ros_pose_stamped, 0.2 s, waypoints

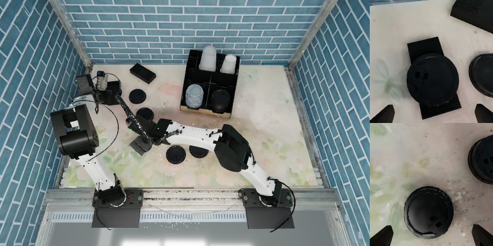R 243 216 64, 29 41 -87, 81 -59 -1, 94. L 472 406 76, 67 -8 -74, -11 -99 1, 94. Camera -139 46 936, 47 -1 -88, 0 -100 1
right_pose: {position: {x: 0.2434, y: 0.2158, z: 0.0644}, orientation: {x: -0.862, y: -0.436, z: -0.231, w: 0.120}}
right_gripper: {position: 0.0939}
left_pose: {position: {x: 0.4723, y: 0.4059, z: 0.0762}, orientation: {x: 0.931, y: -0.050, z: 0.361, w: 0.023}}
left_gripper: {position: 0.0938}

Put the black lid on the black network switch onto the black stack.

right_pose: {position: {x: 0.2388, y: 0.2119, z: 0.0566}, orientation: {x: -0.863, y: -0.441, z: -0.220, w: 0.112}}
right_gripper: {position: 0.0942}
left_pose: {position: {x: 0.4786, y: 0.4068, z: 0.0857}, orientation: {x: 0.927, y: -0.053, z: 0.370, w: 0.025}}
left_gripper: {position: 0.0942}
